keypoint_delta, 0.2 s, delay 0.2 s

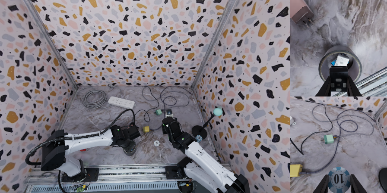R 172 716 399, 5 58 81, 98 -16 6, 38. L -86 805 280, 12 98 18, 83 0 -55, 27. Camera 887, 2 76 65, 100 -3 0

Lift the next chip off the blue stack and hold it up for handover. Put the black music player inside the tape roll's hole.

R494496504479495497470501506 L501499499497500503505500498
